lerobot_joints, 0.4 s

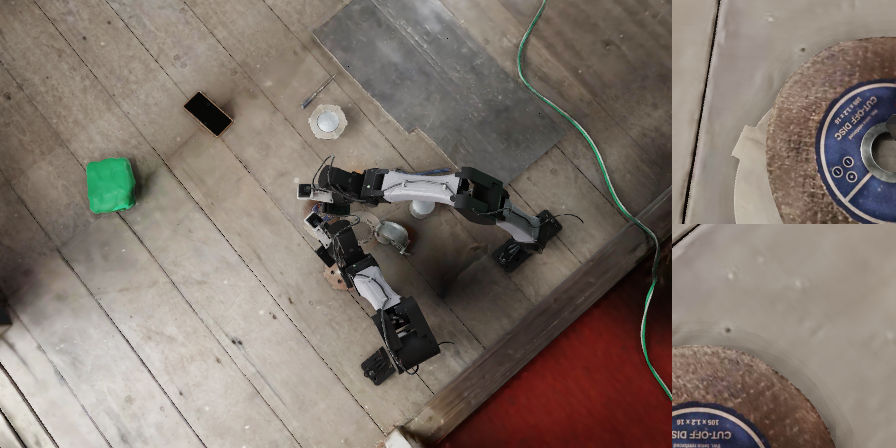R joints 38 132 101 -26 -6 -11, 433 132 10, 34 41 -85, 76 -65 0, 44. L joints -12 91 35 6 -10 -14, 361 190 8, 64 5 -77, 10 -100 1, 0. Camera 167 309 1461, 13 -11 -98, -63 -78 0
{"right_j1.pos": 37.8, "right_j2.pos": 132.5, "right_j3.pos": 100.5, "right_j4.pos": -26.0, "right_j5.pos": -6.0, "right_j6.pos": -10.7, "right_grip.pos": 48, "left_j1.pos": -12.3, "left_j2.pos": 91.1, "left_j3.pos": 34.8, "left_j4.pos": 5.8, "left_j5.pos": -10.3, "left_j6.pos": -14.5, "left_grip.pos": 0}

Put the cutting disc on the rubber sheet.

{"right_j1.pos": 37.8, "right_j2.pos": 132.5, "right_j3.pos": 100.5, "right_j4.pos": -26.0, "right_j5.pos": -6.0, "right_j6.pos": -10.7, "right_grip.pos": 63, "left_j1.pos": -12.1, "left_j2.pos": 91.4, "left_j3.pos": 34.8, "left_j4.pos": 5.4, "left_j5.pos": -10.1, "left_j6.pos": -14.5, "left_grip.pos": 0}
